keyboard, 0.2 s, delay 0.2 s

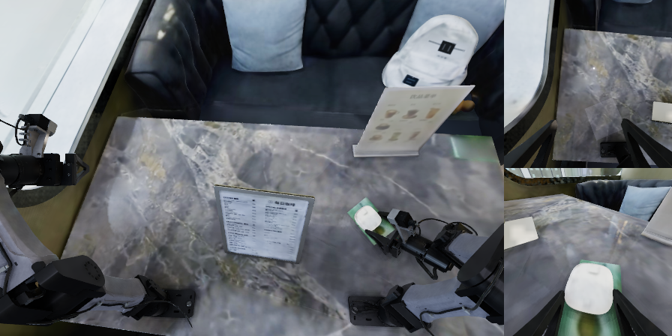R 311 821 214, -68 38 62, 68 0 74, 67. L -474 554 286, 4 89 46, 100 -3 -3, 92. Camera 847, -6 89 44, 100 6 0

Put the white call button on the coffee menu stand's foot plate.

R> a27 r11 w2 k1 q5 x11
